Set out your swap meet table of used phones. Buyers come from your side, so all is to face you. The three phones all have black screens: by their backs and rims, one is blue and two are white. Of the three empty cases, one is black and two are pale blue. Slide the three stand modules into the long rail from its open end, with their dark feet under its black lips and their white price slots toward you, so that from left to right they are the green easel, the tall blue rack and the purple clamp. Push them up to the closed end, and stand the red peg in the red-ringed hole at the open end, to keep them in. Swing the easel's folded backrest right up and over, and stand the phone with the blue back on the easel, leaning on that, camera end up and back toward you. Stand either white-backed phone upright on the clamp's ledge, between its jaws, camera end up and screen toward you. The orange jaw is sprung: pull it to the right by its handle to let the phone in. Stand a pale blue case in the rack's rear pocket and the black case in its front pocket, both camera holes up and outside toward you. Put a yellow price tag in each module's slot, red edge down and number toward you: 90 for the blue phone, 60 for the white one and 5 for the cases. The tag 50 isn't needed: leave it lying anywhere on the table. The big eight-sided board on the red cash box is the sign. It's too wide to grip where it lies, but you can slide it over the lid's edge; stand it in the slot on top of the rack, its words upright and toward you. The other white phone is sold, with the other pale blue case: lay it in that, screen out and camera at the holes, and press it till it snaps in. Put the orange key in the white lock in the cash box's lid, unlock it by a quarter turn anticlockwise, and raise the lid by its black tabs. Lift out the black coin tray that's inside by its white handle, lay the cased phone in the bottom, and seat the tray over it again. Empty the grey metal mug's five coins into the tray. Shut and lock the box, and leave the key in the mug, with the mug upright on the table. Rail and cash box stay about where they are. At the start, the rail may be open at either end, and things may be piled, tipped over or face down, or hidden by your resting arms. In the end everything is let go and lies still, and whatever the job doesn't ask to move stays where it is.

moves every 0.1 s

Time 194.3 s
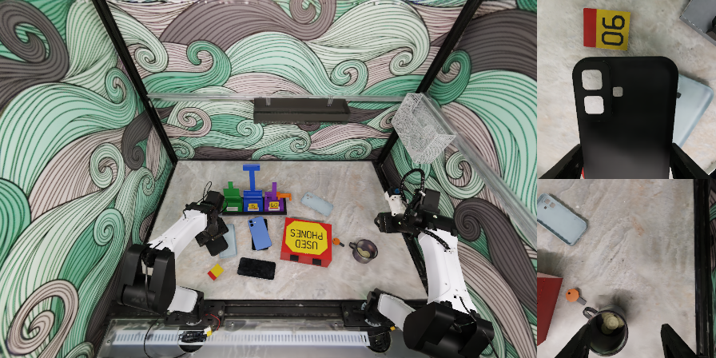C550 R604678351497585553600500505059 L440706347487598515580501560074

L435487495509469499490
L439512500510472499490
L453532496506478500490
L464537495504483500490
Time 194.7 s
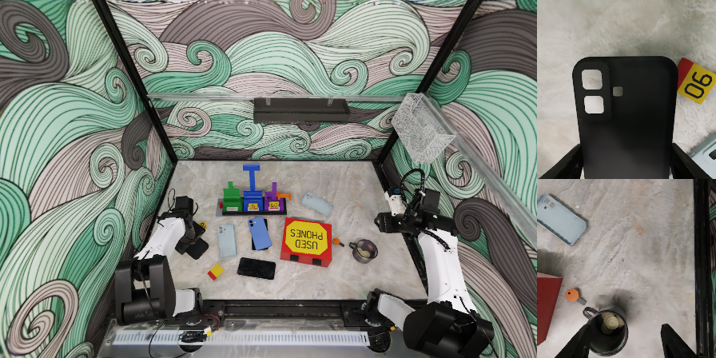C550 R604678351497585553600500505059 L420711342482598513556499583074

L480530501503490500490
L488524504503494500490
L495518503502497499490
L499516498500498499490
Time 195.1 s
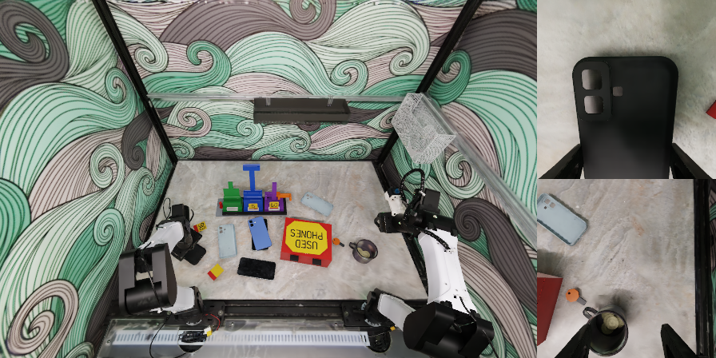C550 R604678351497585553600500505059 L416720340482598510551501586074

L501509499
L501504501
L501501502
hold
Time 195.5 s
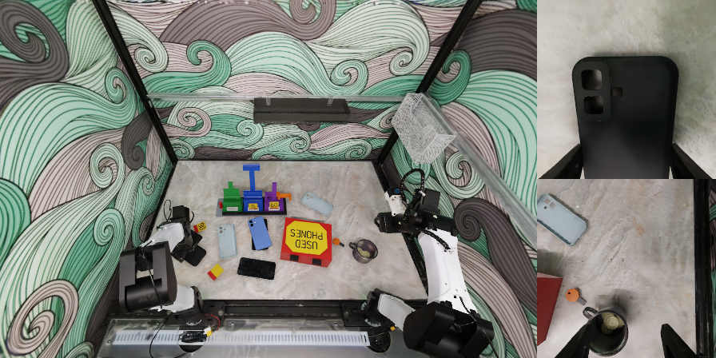C550 R604678351497585553600500505059 L416722340482598510551501586074

hold
hold
L501501500500500499514
L501501500500500499512
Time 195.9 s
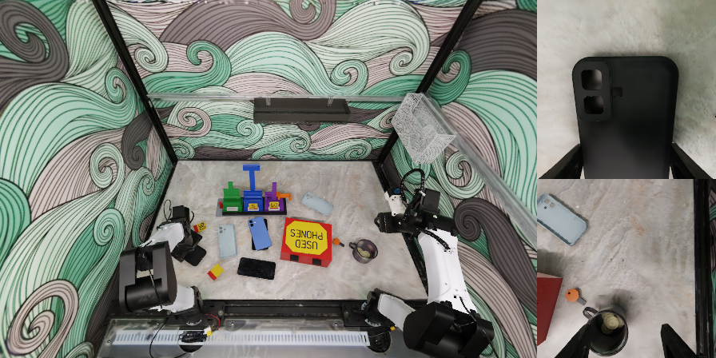C550 R604678351497585553600500505059 L416722340482598510551501586079

L501501500500500499511
hold
hold
hold
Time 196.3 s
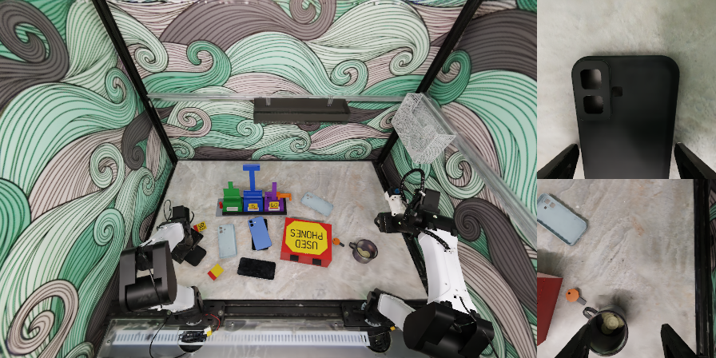C550 R604678351497585553600500505059 L416722340482598510551500586085

hold
hold
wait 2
L505488491496500499500
L509476481492501498500
